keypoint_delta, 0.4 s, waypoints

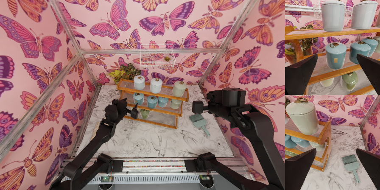R 336 459 318, -5 63 77, 100 0 7, 86. L -81 542 383, 49 16 86, 87 0 -50, 86. Camera 800, -1 77 63, 100 1 0

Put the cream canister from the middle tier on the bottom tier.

R462577514482449522480442540 L500500500504501498497501502
